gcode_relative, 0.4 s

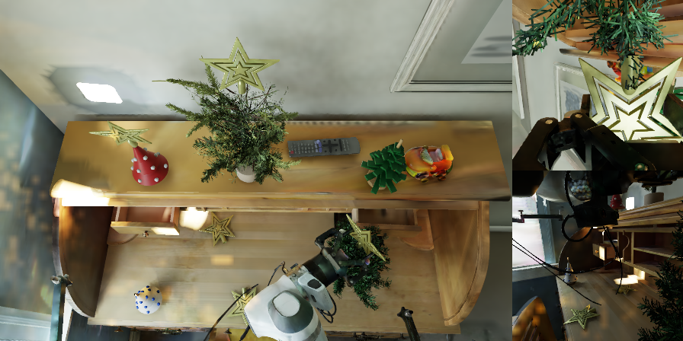R 585 -117 433, 71 -69 -11, 70 72 -1, 68. Camera 295 53 1413, 40 12 -91, 20 -98 -4

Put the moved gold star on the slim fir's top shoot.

G91 G1 X0.2 Y0.2 Z4.8 A-0.3 B-0.6 C0.0 S32.7
